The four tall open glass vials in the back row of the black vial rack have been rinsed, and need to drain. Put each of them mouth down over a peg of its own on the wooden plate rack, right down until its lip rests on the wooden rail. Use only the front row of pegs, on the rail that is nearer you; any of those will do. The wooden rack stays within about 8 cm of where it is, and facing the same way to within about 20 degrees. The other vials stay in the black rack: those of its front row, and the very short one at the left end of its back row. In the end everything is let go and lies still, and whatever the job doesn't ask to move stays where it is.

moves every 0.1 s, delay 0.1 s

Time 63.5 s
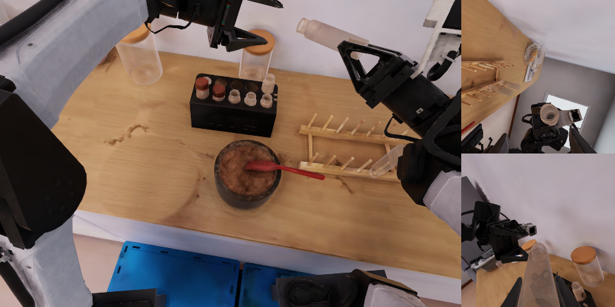C562 R543565331439493579567548557029 L516568345595530509528406518054

R524500516494520492500 L508510503530503511500
R524503512494519490500 L508514504529504512500
R523506509493518489500 L507517505528504513500
R520507504491516487500 L506521506527504513494
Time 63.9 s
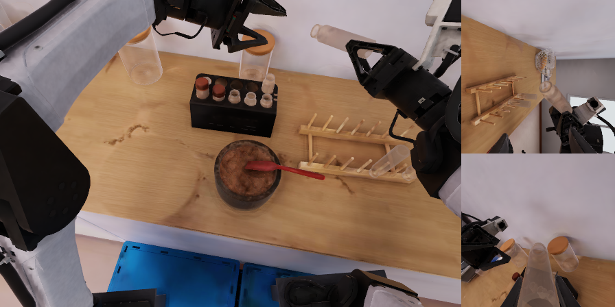C562 R550570335454510588578552535029 L518571347592536516538408490054

R519507501491515486500 L506524507526504514494
R518506496491513484500 L505528507525505515488
R517507493491512484500 L505532507524505516488
R516508489490510483500 L504535506523506517492
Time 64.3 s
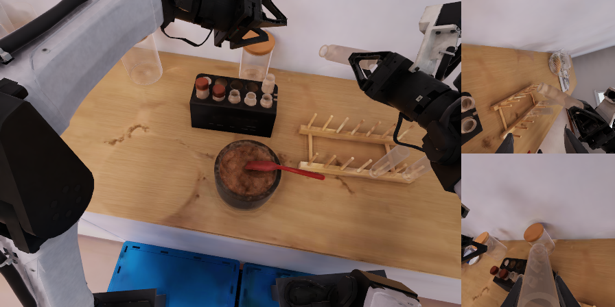C562 R555577334469532589587546514029 L519573349588543523548420464039

R515508486489509483500 L505538506522506518500
R515508483489507483500 L504538506521507518500
R515506481489506483500 L504539506521507519500
R514506477488505483500 L502539506520508519500
